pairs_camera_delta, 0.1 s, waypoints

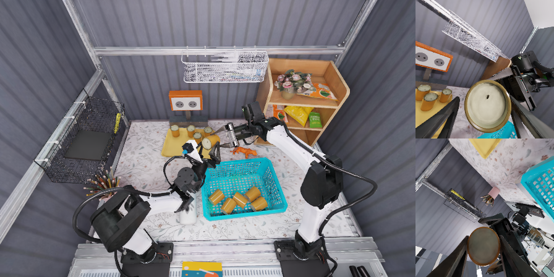R 30 7 771, -93 29 24, 31 95 1, 49. L 7 23 756, 37 -84 39, 77 3 -64, 77. Camera 873, -1 -63 -77

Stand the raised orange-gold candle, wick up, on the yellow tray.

R: position x=+1 y=+0 z=+0 rotation rx=+0.0 ry=-0.1 rz=-0.1 grip=-43 | L: position x=+3 y=-7 z=-4 rotation rx=+1.0 ry=+1.2 rz=-0.1 grip=+1
